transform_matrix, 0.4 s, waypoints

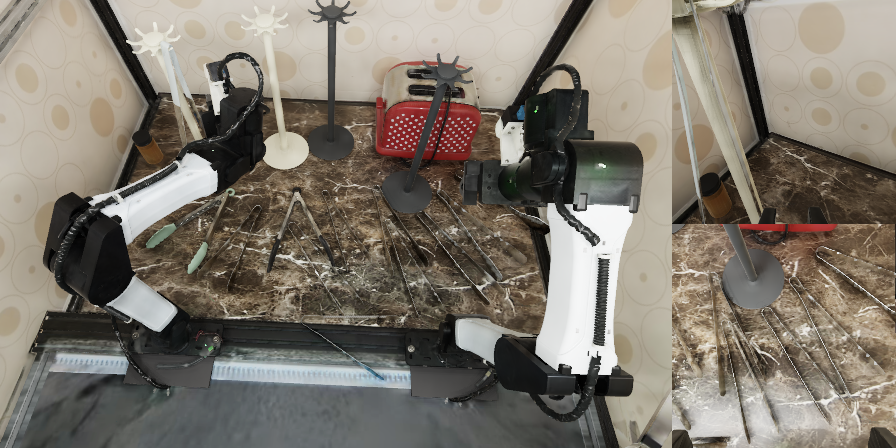R 212 -303 340, 49 1 -87, 2 -100 0, 91. L 432 227 303, 82 55 -14, 54 -84 -12, 15. Camera -158 -40 862, 48 0 -88, 4 -100 2
right matrix: 0.869 0.016 0.494 0.212 0.013 -1.000 0.010 -0.303 0.494 -0.002 -0.870 0.340; gripper: 0.091
left matrix: 0.181 0.537 0.824 0.432 -0.024 -0.835 0.549 0.227 0.983 -0.119 -0.138 0.303; gripper: 0.015

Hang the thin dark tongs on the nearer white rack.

right matrix: 0.870 0.016 0.493 0.212 0.013 -1.000 0.010 -0.303 0.493 -0.002 -0.870 0.340
left matrix: 0.640 0.202 0.742 0.373 -0.047 -0.953 0.300 0.212 0.767 -0.226 -0.600 0.204; gripper: 0.022
